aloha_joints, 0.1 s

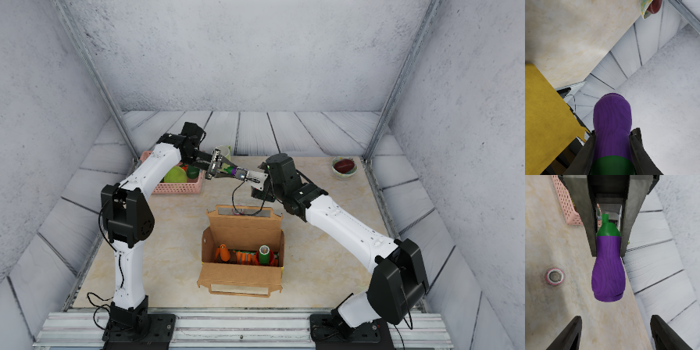R joints 36 84 71 -18 2 -49, 372 -43 278, 72 47 -51, 67 -32 66, 62. L joints -15 124 119 -62 65 -70, 415 34 259, -8 -92 -38, 68 -33 65, 30. Camera -145 -56 875, 66 0 -75, 0 -100 1
[-0.264, 2.157, 2.070, -1.087, 1.138, -1.221, 0.32, 0.628, 1.464, 1.247, -0.311, 0.039, -0.850, 0.67]

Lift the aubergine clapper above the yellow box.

[-0.274, 2.177, 2.104, -1.084, 1.183, -1.227, 0.27, 0.628, 1.464, 1.247, -0.311, 0.039, -0.850, 0.67]
